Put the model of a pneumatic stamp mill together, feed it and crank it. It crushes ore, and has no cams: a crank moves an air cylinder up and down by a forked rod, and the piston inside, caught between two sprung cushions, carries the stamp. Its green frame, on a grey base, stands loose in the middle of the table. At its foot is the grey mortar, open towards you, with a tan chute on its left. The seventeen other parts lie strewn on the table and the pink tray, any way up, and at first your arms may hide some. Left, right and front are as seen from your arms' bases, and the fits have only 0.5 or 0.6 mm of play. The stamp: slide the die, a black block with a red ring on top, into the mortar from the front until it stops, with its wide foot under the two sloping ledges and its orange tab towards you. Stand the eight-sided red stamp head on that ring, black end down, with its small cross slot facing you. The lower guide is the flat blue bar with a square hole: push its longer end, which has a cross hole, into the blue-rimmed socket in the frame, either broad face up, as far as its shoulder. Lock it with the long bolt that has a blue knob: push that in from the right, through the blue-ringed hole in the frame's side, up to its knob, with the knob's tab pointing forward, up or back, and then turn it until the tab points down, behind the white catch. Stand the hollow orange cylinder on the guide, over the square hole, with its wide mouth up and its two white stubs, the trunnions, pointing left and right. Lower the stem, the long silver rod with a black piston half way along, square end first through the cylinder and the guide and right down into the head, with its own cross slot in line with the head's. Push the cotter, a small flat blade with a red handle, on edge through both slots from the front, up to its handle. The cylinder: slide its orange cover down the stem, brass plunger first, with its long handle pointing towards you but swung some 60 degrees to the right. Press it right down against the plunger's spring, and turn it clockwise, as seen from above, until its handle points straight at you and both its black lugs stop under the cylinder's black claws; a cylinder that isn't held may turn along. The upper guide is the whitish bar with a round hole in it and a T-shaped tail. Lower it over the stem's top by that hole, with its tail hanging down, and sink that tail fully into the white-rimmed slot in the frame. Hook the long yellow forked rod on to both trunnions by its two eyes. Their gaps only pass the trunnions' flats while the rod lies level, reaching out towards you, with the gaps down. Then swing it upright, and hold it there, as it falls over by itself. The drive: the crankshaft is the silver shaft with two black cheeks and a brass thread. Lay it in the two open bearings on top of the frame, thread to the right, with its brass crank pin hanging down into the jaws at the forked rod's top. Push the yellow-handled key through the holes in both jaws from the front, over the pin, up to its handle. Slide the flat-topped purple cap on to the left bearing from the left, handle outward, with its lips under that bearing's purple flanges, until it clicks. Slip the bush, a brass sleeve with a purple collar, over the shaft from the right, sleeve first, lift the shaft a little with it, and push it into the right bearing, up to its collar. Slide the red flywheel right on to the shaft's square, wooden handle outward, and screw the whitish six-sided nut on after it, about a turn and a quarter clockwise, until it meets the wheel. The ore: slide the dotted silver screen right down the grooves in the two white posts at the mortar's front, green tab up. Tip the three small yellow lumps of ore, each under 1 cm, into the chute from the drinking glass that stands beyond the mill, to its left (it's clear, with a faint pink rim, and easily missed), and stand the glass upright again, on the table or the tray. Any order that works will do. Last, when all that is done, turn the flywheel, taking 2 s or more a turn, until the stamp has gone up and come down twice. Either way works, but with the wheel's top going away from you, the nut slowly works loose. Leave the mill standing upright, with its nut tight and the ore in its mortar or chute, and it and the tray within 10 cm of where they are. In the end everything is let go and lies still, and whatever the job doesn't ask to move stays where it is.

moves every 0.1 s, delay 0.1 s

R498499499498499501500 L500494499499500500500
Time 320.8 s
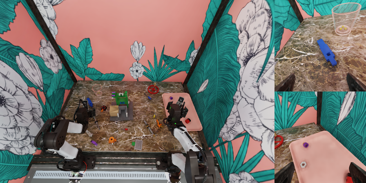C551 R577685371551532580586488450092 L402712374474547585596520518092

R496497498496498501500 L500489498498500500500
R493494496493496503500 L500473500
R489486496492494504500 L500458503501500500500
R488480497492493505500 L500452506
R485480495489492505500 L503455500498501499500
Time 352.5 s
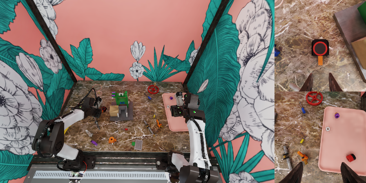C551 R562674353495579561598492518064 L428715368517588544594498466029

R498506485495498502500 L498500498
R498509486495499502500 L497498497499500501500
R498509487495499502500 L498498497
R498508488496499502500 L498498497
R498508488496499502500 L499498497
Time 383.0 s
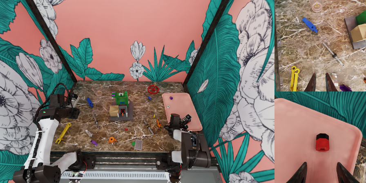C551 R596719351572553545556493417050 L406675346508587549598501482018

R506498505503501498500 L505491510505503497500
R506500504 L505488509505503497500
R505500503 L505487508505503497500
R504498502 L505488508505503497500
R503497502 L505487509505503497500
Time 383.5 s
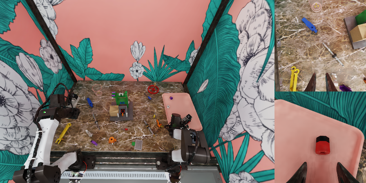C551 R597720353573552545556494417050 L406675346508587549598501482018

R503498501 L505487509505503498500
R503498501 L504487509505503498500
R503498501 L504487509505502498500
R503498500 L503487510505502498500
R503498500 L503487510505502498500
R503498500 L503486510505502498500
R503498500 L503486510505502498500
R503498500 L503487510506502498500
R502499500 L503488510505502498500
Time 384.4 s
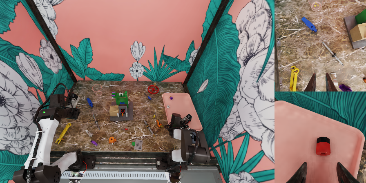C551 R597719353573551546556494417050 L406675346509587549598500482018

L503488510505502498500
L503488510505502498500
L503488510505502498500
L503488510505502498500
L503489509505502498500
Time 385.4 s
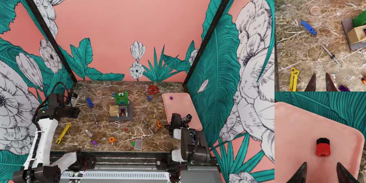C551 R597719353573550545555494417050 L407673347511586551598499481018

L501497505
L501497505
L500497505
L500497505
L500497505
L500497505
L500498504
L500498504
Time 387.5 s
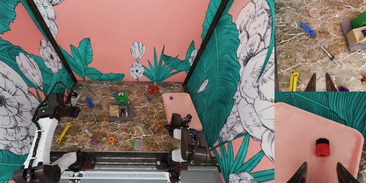C551 R598719353574550545555494417050 L407672348512585552598499479018

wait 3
R502501501
R505502502
R507503503
R508503504501500500500
R505502506
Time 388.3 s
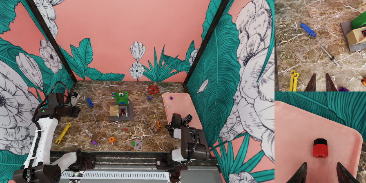C551 R599720352575550543554492416050 L407672348512584552598499479018

R503501508502499500500
R503500508
R502499507
R501497507503499501500
R500496507503499501500
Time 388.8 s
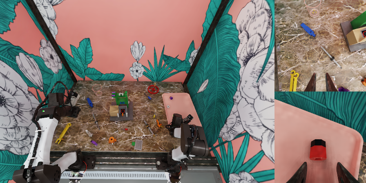C551 R601722353576550542553491416050 L407672348512584552598499479018

R500497507503499501500
R500497507502499501500
R500497506502499501500
R500497506502499501500
R500497506502499501500
R500497506502499501500
R500497506502499501500
R500497506502499501500
R500497506
R500497506
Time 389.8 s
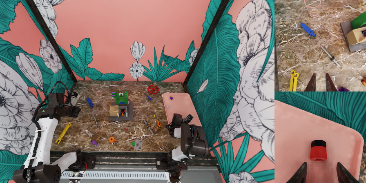C551 R601722353576550542553491416050 L407672348512584552598499479018

R500497505
R499498503
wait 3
R502501501
R504502503
R507504505
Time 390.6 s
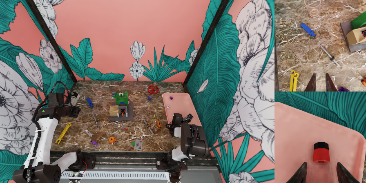C551 R601721354575550544554493416050 L407672348512584552598499479018

R508505506
R506503506
R505501506
R506501506
R506501506
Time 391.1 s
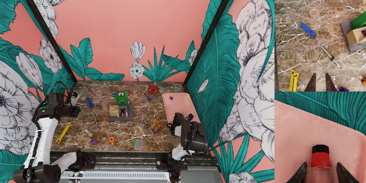C551 R604723356575551543553493416050 L407672348512584552598499479018

R506502506
R506502506
R504500505
R503500503
R501498502
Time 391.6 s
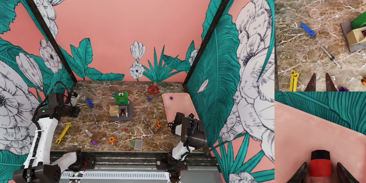C551 R606725357575550543553493416050 L407672348512584552598499479018

R501499502
hold
hold
R500500501501499500460
R500500500501499500460
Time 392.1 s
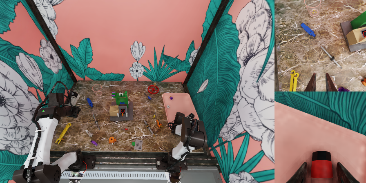C551 R606724358575550544554493416041 L407672348512584552598499479018

R500500500501500500468
R500500499500500499471
R500500499500500499471
R500500499500500499471
hold
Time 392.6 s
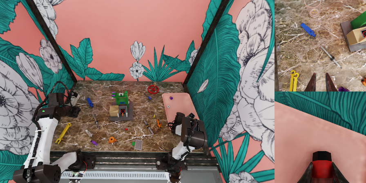C551 R606724358574550544554494416030 L407672348512584552598499479018

hold
hold
hold
hold
hold
hold
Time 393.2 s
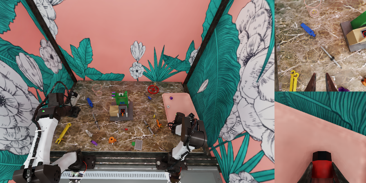C551 R606724358574550545554494416030 L407672348512584552598499479018

R501500498
R501500498
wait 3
R500494498
R500487499
R500479499
R500473499
R501477500
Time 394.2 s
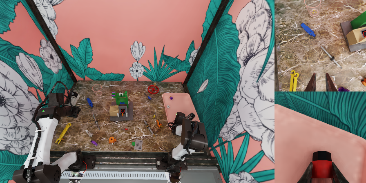C551 R606721357575549545554494416030 L407672348512584552598499479018

R501483501
R501491502
R501494501
R501493503
R502491504
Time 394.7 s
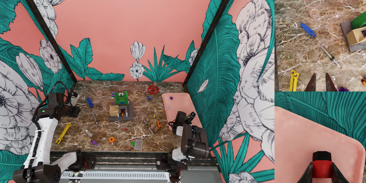C551 R605718356574550544555493416030 L407672348512584552598499479018

R502490505
R502489506
R502489506
R502489506
R502489506
R502489506
R502490505
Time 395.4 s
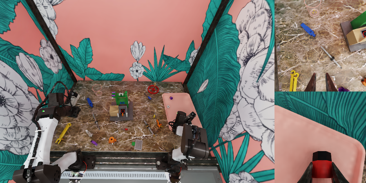C551 R605718357574551544555492417030 L407672348512584552598499479018

R501494502
hold
hold
hold
hold
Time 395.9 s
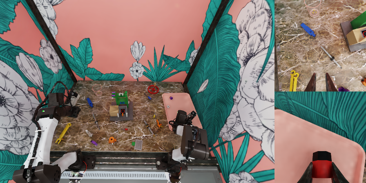C551 R606716358574550545554493416030 L407672348512584552598499479018

hold
R496501505501499503490
R491503511502498506490
R482505522503496512490
R473508532503493519490
R474511526502493517490
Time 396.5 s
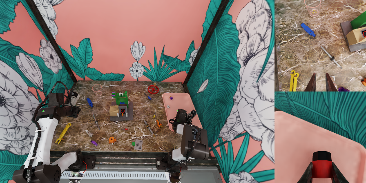C551 R605714361572551546555497416030 L407672348512584552598499479018

R469515524501493520490
R465518522500493523490
R468516519499494520490
R464512522500495523490
R460513521500495525490
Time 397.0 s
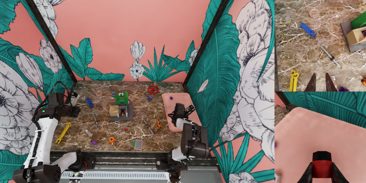C551 R596713372558562553559514420030 L407672348512584552598499479018

R466514515499496521490
R462513515498496523490
R458512514497496526490
R464511512497496522490
R459508511496497523490
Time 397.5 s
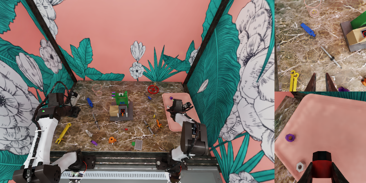C551 R585712379540572557556530423030 L407672348512584552598499479018

R455509509494497525490
R462510506494497521490
R459507505494498523490
R456506502492499526490
R449503503490499529490
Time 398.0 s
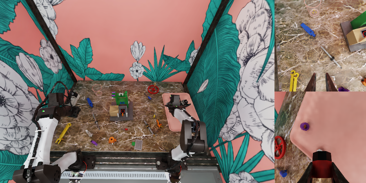C551 R574709384523579557549541423030 L407672348512584552598499479018

R444500504490499530490
R443505499486500530490
R444510494483500530490
R445517491479501529490
R447520488477501528490
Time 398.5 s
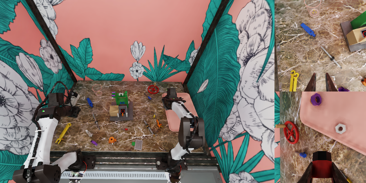C551 R558705389498586551534548419030 L407672348512584552598499479018

R448522486475502527490
R449522485474502526490
R450522483473503524490
R450521481473503524490
R451520479472503523490
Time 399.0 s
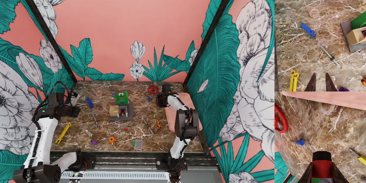C551 R543710390476592532519536409030 L407672348512584552598499479018

R452518477471504522490
R457516477471504520490
R460515476472504518490
R466514475474503516490
R470513475476503514490
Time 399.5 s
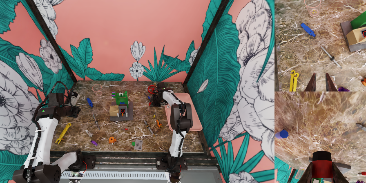C551 R531715389460591512509517402030 L407672348512584552598499479018

R476519474480502512490
R482524474483501509490
R486527475485501508490
R488530475486500507490
R489530477487500506490
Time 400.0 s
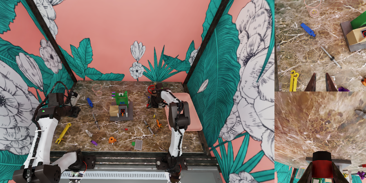C551 R527719386454589504505507400030 L407672348512584552598499479018

R489527479488499506490
R490522480489499505490
R491514484492499505490
R492508486493498504490
R492508486493498504490
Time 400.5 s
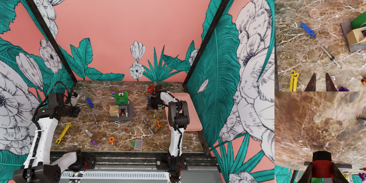C551 R527723386453588503504506400030 L407672348512584552598499479018

R492508484492498504490
R492508484492499504490
R492508484492498504490
R492508484492498504490
R492508484492499504490
R492509484492499504490
R492508484492498504490
R492508484492498504490
R492509484492499504490
R492509484492499504490
R492508484492498504490
R492509483492498504490
R492509483492498504490
R492509483492499504490
R492509483491499504490
R492509483491498504490
R492509483491498504490
R493509483491499504490
R492508483492499504490
R492509483492498504490
R493509483491498504490
R493509483491498504490
R492509483491498504490
R492508483492498504490
R492508483492498504490
R492509483492498504490
R493509483491499504490
R492509482491498504490
R492509483491498504490
R493509483491498504490
R492509483491498504490
R492509483492499504490
R492508484492499504490
R492509483492498504490
R493509482491498504490
R493509483491498504490
R492509483491498504490
R492509483491499504490
R492508483492498504490
R492508483492498504490
R492509483491498504490
R493509482491498504490
R493509483491498504490
R492509483492498504490
R492510483492498504490
R492512483492499504490
R492514483491498504490
R493514482491498504490
R493515481491498504490
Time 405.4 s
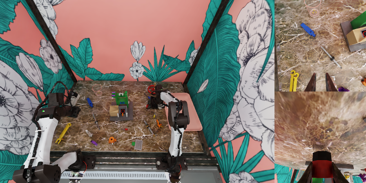C551 R526723387453588505504508400030 L407672348512584552598499479018

R493515481491498504490
R493515481490498504490
R493515480490498504490
R493515480490498504490
R493515480490498504490
R493515480490498504490
R493515480490498504490
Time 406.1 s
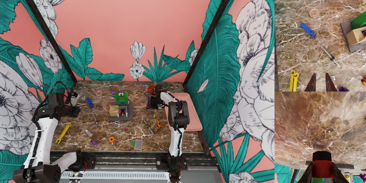C551 R526723387453588505504508400030 L407672348512584552598499479018

R493514481491499504490
R494509486493499503490
R495503491496499502490
R497501494497499501490
R497501494497499501490
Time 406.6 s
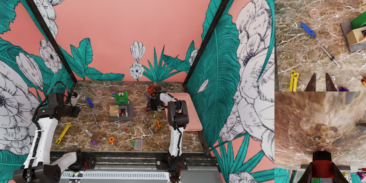C551 R525726384451587500505503400030 L407672348512584552598499479018

R497501495
R497501495
R498501495
R498501495
R498501496
R498501496
R498501496
R498501496
R498501496
R498501496
R499501497
R499501498
hold
